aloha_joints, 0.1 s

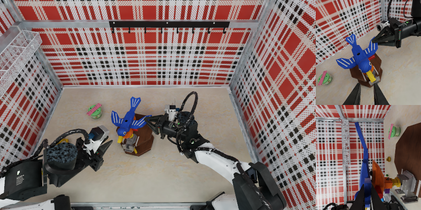R joints 30 77 40 30 -33 86, 310 -24 251, 46 88 -10, -4 -9 -99, 7. L joints -66 44 56 -37 -29 0, 178 103 318, 76 -53 -37, -62 -76 -20, 19. Camera -124 -61 876, 64 -1 -77, -1 -100 1
[-1.159, 0.769, 0.984, -0.653, -0.504, -0.004, 0.21, 0.517, 1.352, 0.705, 0.528, -0.571, 1.503, 0.08]

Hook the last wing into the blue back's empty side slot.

[-1.159, 0.769, 0.984, -0.653, -0.504, -0.004, 0.21, 0.514, 1.348, 0.704, 0.527, -0.574, 1.503, 0.50]
